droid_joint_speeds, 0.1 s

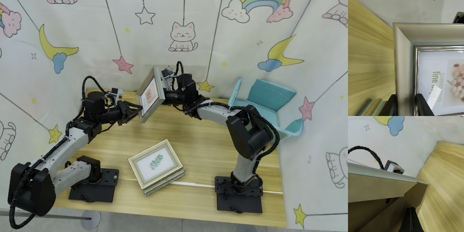R joints 40 104 62 25 -43 50, 302 96 209, 9 97 -21, 44 -23 -87, 0. L joints -14 55 27 -1 42 -63, 251 130 189, 46 -81 -36, 8 -37 93, 26. Camera -162 -40 955, 46 3 -89, 7 -100 1

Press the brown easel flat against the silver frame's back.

[-0.07, -0.07, -0.11, 0.03, -0.07, -0.01, 1.00, 0.00, 0.00, 0.00, 0.00, 0.00, 0.00, 1.00]
